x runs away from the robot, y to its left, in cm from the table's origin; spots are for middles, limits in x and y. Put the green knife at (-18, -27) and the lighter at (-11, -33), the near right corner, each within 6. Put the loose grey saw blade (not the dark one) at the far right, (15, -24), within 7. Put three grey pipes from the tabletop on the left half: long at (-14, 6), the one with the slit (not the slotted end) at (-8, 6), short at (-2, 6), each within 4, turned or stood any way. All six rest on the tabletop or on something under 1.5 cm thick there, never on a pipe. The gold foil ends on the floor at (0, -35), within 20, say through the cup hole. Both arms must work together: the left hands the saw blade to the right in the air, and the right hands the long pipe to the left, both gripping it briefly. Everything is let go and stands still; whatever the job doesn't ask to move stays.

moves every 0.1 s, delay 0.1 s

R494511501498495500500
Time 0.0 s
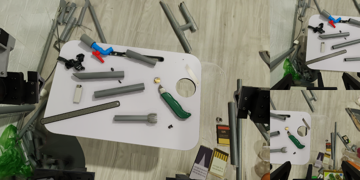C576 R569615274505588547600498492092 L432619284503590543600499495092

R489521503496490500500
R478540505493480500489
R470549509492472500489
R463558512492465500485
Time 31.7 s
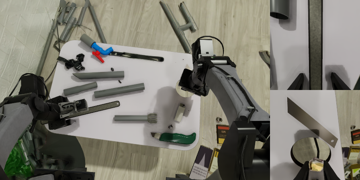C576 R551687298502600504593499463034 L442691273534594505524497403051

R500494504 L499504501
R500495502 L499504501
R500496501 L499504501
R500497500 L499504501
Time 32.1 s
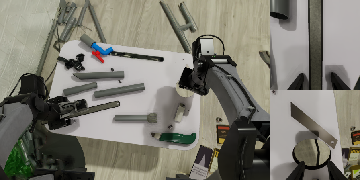C576 R551686300503600505593500463043 L442691273534594505524497403051

R500497500 L499504501
R500498499 L499504501
R500498499 L499504501
L499504501
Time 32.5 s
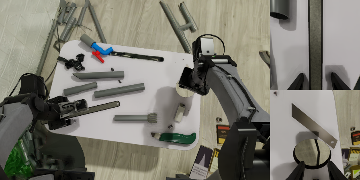C576 R551686300503600506593500463043 L442691273534594505524497403051

L499504501
R500501498 L499504501
R500501498 L499504501
R500501498 L499504501
R500501498 L499504501
L499504501
R500501498 L499504501
L499504501
L499503501501499501460
L499502501501499501460
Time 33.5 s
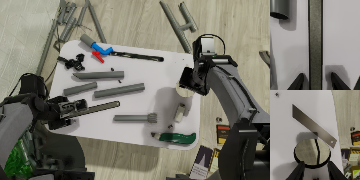C576 R551685300503600506593500463043 L442691273534594507524498403041

L499501497500499500468
L499501495499499500477
L500501495499499500477
L501501495498500500477
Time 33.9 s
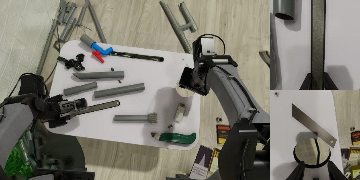C576 R551685300503600506593500463043 L442691274533594509524500403024

L501501495
L500501495
L500501495
L500501495
L500501495
L500501495
L501501496
L501501496
L500501496
R500491500 L500494496
R500481500 L500486496
R495467501499503501500 L502470496
R491453505500507501500 L503454498
R475453506497518503500 L519445514
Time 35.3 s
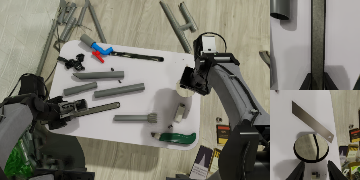C576 R551681299503600504593499462043 L442689272534594506525497403024

R461461502493528505500 L536445526503500501490
R446474498488536508508 L554461531
R439489495484542511508 L560474533
R438500492481546514507 L559484537499495501490
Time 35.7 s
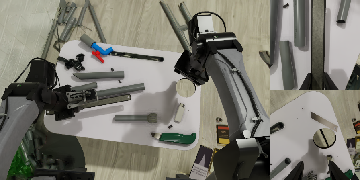C576 R541664305500600506581503441048 L455676280534594506520499402024

R437501491481548515500 L557488540500494501490
R441498493484544515505 L550487542503494501490
R445496495486541515500 L545485542505494500490
R454499495488534513500 L536485538506495500490
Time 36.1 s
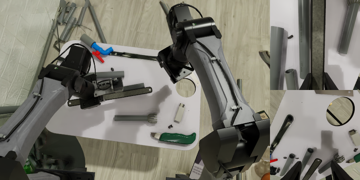C576 R525661305488599498550505414055 L473676287533594501520494402024

R461502497489528511500 L530486534506496500490
R471506497491519508500 L519487526507497500490
R479508498492511506500 L511488520507498500490
R485510498493506504500 L506488516507499499490
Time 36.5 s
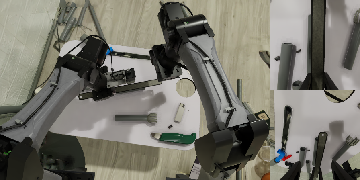C576 R518659305480598498526504404056 L481675292532595501523494403024

R487510499494503504500 L505488516507499499490
R488510498495501503500 L506488516507500499490
R488510498495501503500 L505488516507500499490
R490509498496500502500 L505489514506500499490
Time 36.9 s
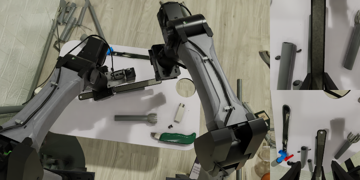C576 R516660305478597497523502403056 L481675293532595502524494403024

R492505499497500502500 L504492510504500499490
R496501499 L503495506
L502498503
L501499501
